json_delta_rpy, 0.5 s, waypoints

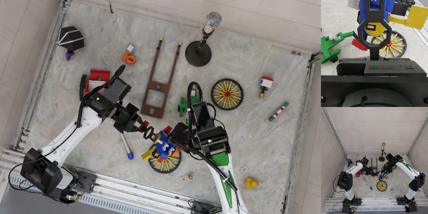R 253 -53 229, -18 51 -84, 29 85 45, 32. L 270 63 161, -22 -71 -67, -94 34 -6, 15. Camera 236 -15 1139, 13 3 -99, 24 -97 0

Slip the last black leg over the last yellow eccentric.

{"right": {"position": {"x": -0.1, "y": 0.2, "z": 0.2}, "rotation": {"roll": 0.1, "pitch": 0.0, "yaw": 0.0}, "grip": 0.21}, "left": {"position": {"x": -4.8, "y": -13.5, "z": -8.8}, "rotation": {"roll": -0.1, "pitch": 0.7, "yaw": -0.4}, "grip": 0.00}}
